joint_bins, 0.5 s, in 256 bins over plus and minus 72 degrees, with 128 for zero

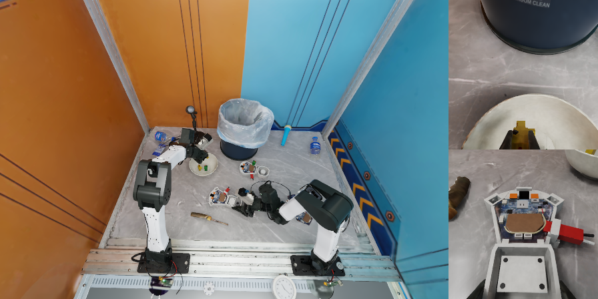R joints 40 110 29 50 -30 -16, 252 14 18, 25 86 -44, 96 -29 -1, 54. L joints -8 116 83 -23 24 29, 490 173 80, 46 -46 -76, -70 -71 1, 12. Camera -119 75 865, 64 0 -77, 1 -100 1

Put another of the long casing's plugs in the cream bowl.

128 128 128 128 128 128 35 128 128 128 127 128 129 0
